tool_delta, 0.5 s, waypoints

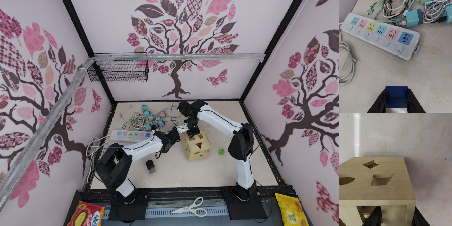R 119 726 449, -2 100 0, -24 -1 97, 40. L -114 768 407, -45 74 51, 88 27 39, 28. Camera 884, -1 76 65, 100 1 0

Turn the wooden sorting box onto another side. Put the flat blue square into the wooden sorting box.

R499498503501499500460 L500500500500500500472
